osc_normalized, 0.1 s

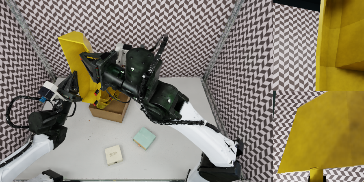R 230 84 596, 55 83 11, 5 10 -99, 13. L 295 168 474, 64 -38 66, -44 -90 -9, 3. Camera -117 -60 870, 64 1 -77, 0 -100 0

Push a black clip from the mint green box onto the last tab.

[0.002, -0.002, 0.000, 0.000, 0.000, 0.000, 1.00, 0.000, 0.000, 0.000, 0.000, 0.000, 0.000, 1.00]
